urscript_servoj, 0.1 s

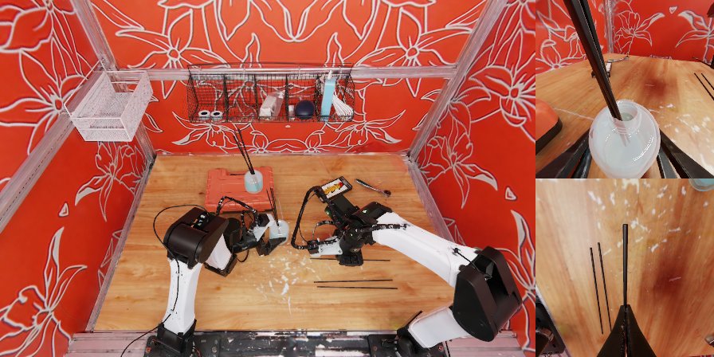R joints 34 87 63 -61 -2 -56, 225 -148 88, 6 7 -100, 100 0 6, 2. L joints -24 124 34 76 43 10, 345 35 40, 41 -90 -18, -91 -41 0, 68. Camera -130 69 877, 65 0 -76, 0 -100 0
servoj([0.5913, 1.5177, 1.0970, -1.0609, -0.0288, -0.9729]) # right
rq_move(249) # right
servoj([-0.4115, 2.1632, 0.5986, 1.3197, 0.7432, 0.1730]) # left
rq_move(69) # left

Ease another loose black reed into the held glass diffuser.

servoj([0.5312, 1.4222, 1.1948, -1.0982, -0.1817, -0.9275]) # right
rq_move(255) # right
rq_move(92) # left
